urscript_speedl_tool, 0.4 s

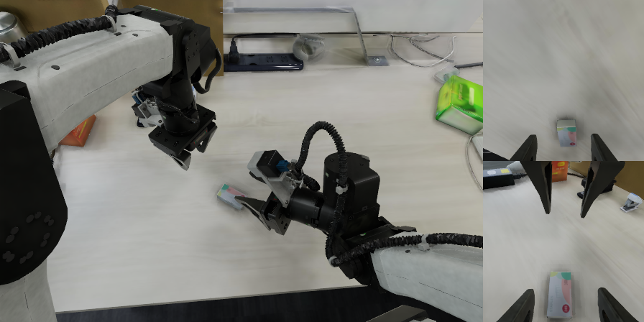R 38 463 229, -80 39 47, 48 -6 87, 53. L -70 459 291, 9 99 -8, 56 1 83, 46. Camera 543, 5 85 52, 100 -5 0

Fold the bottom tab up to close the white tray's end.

speedl(in_tool([0.000, 0.000, 0.001, 0.00, 0.00, 0.00]), a=5) # right
rq_move(108) # right
speedl(in_tool([0.000, 0.000, 0.000, 0.00, 0.00, 0.00]), a=5) # left
rq_move(131) # left
